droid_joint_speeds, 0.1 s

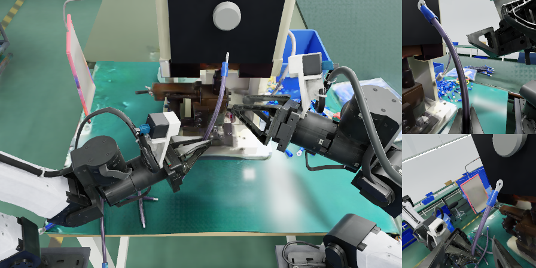R joints 40 26 30 -2 -20 27, 154 -101 326, 49 87 4, 79 -43 -44, 55. L joints -69 75 18 63 -5 1, 153 -34 234, 45 -89 11, -89 -45 0, 7. Camera -252 -15 708, 67 -2 -74, -2 -100 2

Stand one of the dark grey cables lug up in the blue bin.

[0.03, 0.06, 0.05, 0.00, 0.04, -0.02, 0.41, 0.04, 0.12, 0.06, 0.18, 0.08, 0.07, 1.00]
